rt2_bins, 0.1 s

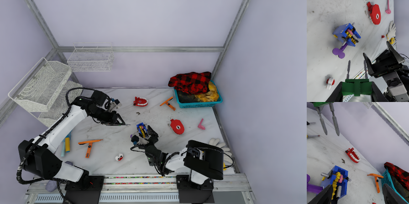R 243 -24 163, 95 30 -9, 29 -69 67, 76. L 260 106 222, -2 -65 -76, -25 -73 64, 39. Camera -105 -70 883, 62 -1 -79, -1 -100 1

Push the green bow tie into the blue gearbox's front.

0 128 128 123 139 136 130 44 125 137 128 137 118 127 255
